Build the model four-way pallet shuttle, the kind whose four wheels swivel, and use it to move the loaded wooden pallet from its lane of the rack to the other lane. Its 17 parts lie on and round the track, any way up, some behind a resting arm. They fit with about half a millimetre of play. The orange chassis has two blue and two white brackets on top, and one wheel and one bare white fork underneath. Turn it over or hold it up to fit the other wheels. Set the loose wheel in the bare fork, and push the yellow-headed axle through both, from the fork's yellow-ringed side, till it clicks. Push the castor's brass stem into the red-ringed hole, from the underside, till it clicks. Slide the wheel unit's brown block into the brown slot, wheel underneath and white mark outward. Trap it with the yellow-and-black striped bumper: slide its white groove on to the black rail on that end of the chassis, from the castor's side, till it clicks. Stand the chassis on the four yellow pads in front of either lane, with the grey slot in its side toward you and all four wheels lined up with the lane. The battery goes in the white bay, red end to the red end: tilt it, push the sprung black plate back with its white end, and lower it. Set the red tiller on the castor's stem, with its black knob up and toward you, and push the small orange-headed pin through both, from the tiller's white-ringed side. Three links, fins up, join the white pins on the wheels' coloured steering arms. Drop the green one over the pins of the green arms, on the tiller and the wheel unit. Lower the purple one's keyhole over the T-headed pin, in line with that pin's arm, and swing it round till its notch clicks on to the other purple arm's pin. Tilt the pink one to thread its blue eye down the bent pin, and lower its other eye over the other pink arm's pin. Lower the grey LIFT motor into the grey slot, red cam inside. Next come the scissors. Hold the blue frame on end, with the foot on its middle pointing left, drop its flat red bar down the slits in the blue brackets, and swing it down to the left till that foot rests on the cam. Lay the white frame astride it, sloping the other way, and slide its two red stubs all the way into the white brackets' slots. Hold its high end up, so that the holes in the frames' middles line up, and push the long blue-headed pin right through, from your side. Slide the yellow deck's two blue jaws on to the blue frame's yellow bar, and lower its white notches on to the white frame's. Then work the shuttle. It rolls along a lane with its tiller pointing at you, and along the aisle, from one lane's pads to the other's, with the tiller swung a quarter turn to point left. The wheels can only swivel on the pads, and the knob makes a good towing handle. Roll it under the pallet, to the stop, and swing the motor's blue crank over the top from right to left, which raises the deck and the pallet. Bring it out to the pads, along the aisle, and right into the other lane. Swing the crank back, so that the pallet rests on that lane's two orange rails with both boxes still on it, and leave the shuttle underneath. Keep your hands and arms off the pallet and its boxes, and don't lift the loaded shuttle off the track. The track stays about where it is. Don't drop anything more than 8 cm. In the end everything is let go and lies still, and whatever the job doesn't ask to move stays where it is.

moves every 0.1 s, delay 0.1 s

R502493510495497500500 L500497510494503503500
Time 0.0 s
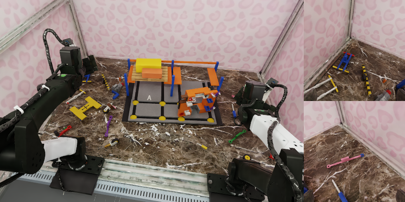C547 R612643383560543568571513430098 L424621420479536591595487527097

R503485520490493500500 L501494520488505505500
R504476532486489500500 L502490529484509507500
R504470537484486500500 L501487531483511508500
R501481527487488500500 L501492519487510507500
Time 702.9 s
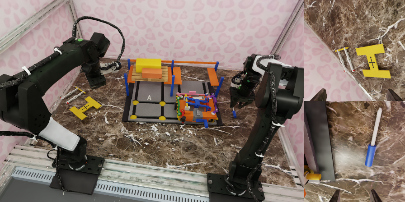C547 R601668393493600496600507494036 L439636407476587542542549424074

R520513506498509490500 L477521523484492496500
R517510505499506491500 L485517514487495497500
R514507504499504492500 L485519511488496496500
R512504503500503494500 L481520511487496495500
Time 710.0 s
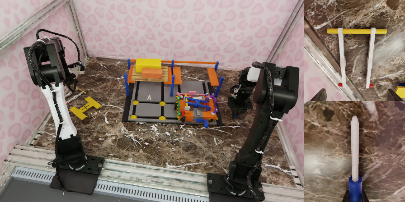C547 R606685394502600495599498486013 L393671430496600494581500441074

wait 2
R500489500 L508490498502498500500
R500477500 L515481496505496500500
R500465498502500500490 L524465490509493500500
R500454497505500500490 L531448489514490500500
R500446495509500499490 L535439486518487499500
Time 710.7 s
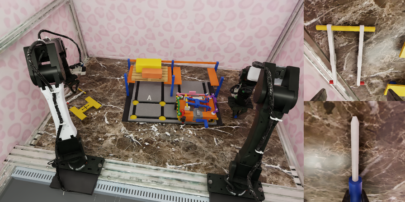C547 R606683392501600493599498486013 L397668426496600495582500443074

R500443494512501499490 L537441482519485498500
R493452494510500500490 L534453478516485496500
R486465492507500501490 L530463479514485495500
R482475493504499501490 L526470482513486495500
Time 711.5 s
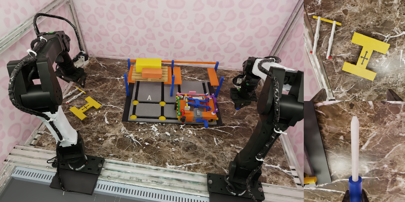C547 R600665391503600505599498487013 L417644409499598520593509464074

R467482502503502502490 L525478477515487491500
R473482501503502502490 L520484483512489492500
R470481501504502502490 L517486486511490493500
R468479500504503502490 L515489488511491493500
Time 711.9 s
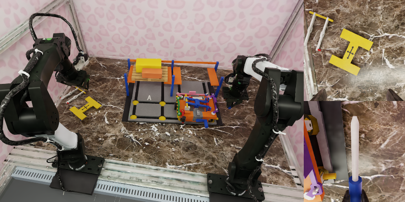C547 R591664391501600504599499489013 L424638400502595531596506474074

R462478500504502502490 L514493488510492493500
R460477498504502502490 L512491491510493493500
R461477497504503502490 L507491500508495495500
R462476496504504503490 L504493506506497496500
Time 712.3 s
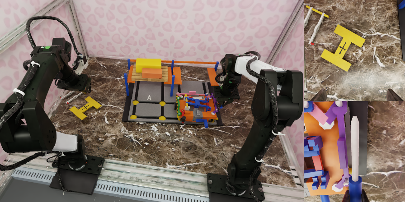C547 R580662390500600504600500490013 L428638393505593536598502481074

R463476495504504503490 L503494509505498498500
R463476494504504503490 L502495509505499498500
R463475493504503503490 L502495509505499499500
R462474492505503503490 L501494509505499499500
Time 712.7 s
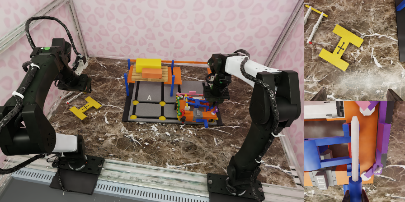C547 R568660388499600504600501491013 L428637393506593537599501483074

R463473491505503504490 L501494508505500499500
R463473490505504504490 L501495506504500500500
R465473488504504504490 L500496504
R465474487504504504490 L500498502
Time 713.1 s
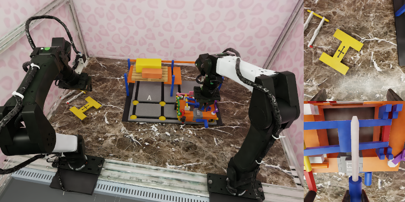C547 R556657384498600504600502492013 L429636395506591540599501484074

R466474485504503504490
R466474483504503504490
R467474481504503504490
R468474480504504505490
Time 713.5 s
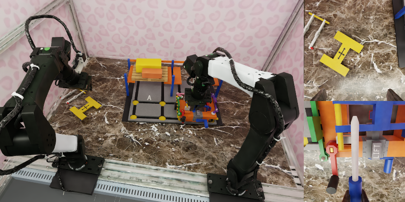C547 R545654378496600504600504493013 L429636395506591541599501484074

R469475479503504505490
R470476478503504505490
R471487482502504504490
R472498485501504503490
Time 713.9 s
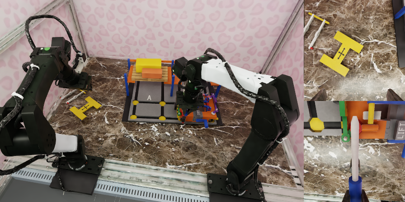C547 R536652370495600503600505494013 L429636395506591541599501484074

R474508488501504502490
R475517490500503501490
R475525490
R475527491500503500490
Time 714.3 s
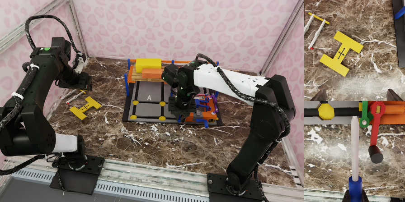C547 R529655365495600502600505493013 L429636395506591541599501484074

R476526490501503500490
R476524490502502500490
R478525489502502500490
R479525488502502500490
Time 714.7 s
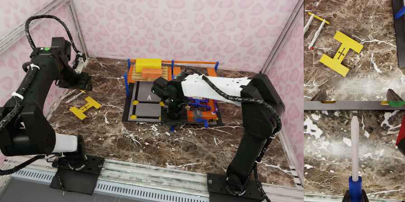C547 R522665359498600498600502494013 L429636395506591541599501484074

R482525487502503500490
R484522488503503500490
R487516492503503500490
R489514498504503500490
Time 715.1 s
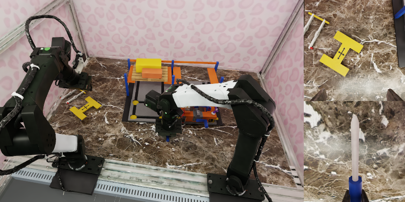C547 R518674353500600497600500495013 L429636395506591541599501484074

R492513501504503500490
R495513501503502500490
R496511501503501500490
R496507502503501501490
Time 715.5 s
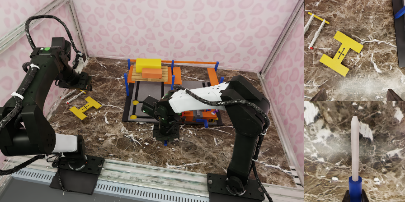C547 R517679352501600497600499493013 L429636395506591541599501484074

R496506503503501501490
R496506503
R497507503
R497508502
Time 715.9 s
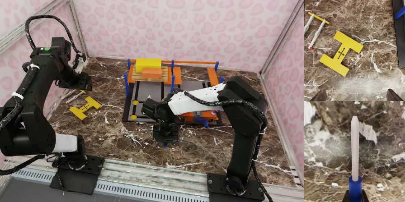C547 R516682352500600498600500493013 L429636395506591541599501484074

R498505502
R497502502
R497499503
R497498503
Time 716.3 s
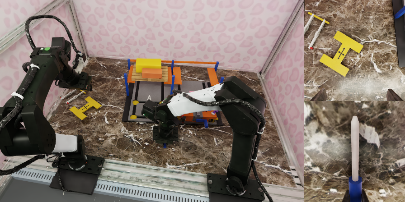C547 R516684352500600498600500493013 L429636395506591541599501484074

R498498502
R498498502
R498498502
R498498502
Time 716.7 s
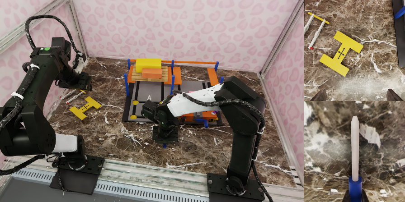C547 R516684352500600498600500493013 L429636395506591541599501484074

R499498502
R498498502
R498498502
R498498501
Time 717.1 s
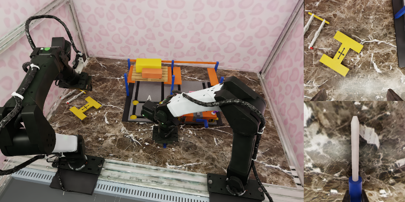C547 R516684352500600499600500492013 L429636395506591541599501484074

R498499501
R498499501
R498499501
R498499501
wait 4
R500502500
R500505500
R500506500
R500507499
